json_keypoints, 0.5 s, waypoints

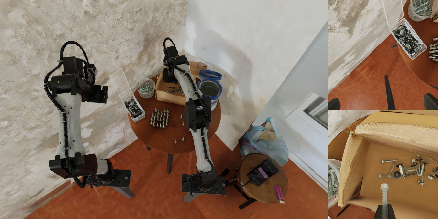R 509 -43 137, 34 9 -93, 2 -100 -9, 4. L 272 273 307, 44 0 -90, -1 -100 -1, 94. Camera -167 -43 999, 49 3 -87, 7 -100 1
{"right": {"points": [468.0, -54.0, 249.6, 509.1, -31.4, 138.5, 509.5, -55.4, 136.3]}, "left": {"points": [220.0, 272.8, 414.6, 272.0, 216.2, 306.3, 272.9, 330.2, 307.1]}}

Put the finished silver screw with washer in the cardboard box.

{"right": {"points": [471.3, -50.5, 239.4, 509.4, -29.1, 127.2, 509.6, -49.0, 125.3]}, "left": {"points": [220.0, 272.8, 414.7, 272.0, 216.2, 306.3, 272.9, 330.2, 307.1]}}
